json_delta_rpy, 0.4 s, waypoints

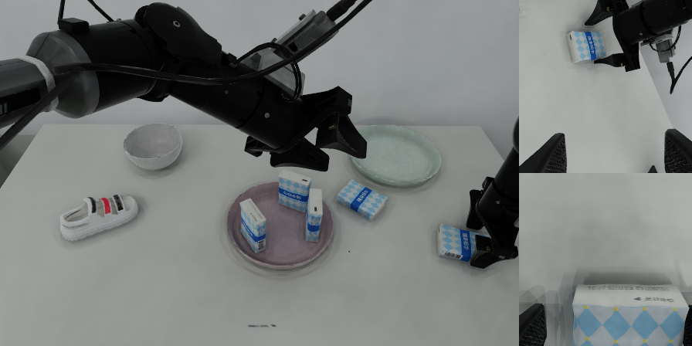R 370 -329 21, 0 0 -100, -95 30 0, 75. L 330 -62 247, 8 -79 -61, -39 -58 71, 54. Camera 15 26 527, 71 0 -70, 0 -100 0

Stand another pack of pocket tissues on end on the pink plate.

{"right": {"position": {"x": -3.2, "y": 1.8, "z": -2.5}, "rotation": {"roll": 0.0, "pitch": 0.3, "yaw": -0.1}, "grip": 0.30}, "left": {"grip": 0.56}}
